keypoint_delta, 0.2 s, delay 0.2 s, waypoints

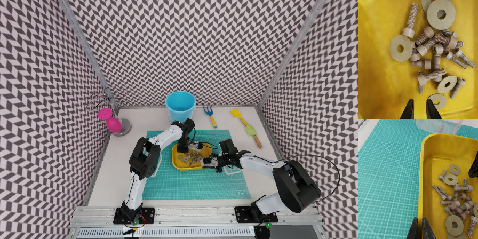R 128 820 313, -79 62 -3, -15 -15 98, 7. L 23 836 420, 14 99 -3, -15 -1 -99, 16. Camera 882, -1 78 63, 100 2 0

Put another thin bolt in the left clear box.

R499499501500501504501502495 L501504499499500506497500498
